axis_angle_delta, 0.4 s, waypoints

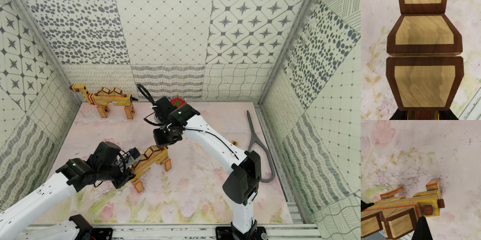R 307 9 213, 16 38 -91, 42 -86 -28, 0. L 204 133 149, 33 -40 -85, -77 -64 1, 31. Camera -107 -68 869, 63 0 -77, -1 -100 0

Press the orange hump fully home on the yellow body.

right position: 0.2 -0.1 -1.0; rotation: 0.79 0.26 0.56 0.9
left position: -0.2 0.1 -0.2; rotation: 0.74 0.67 -0.04 0.9; gripper: 0.0
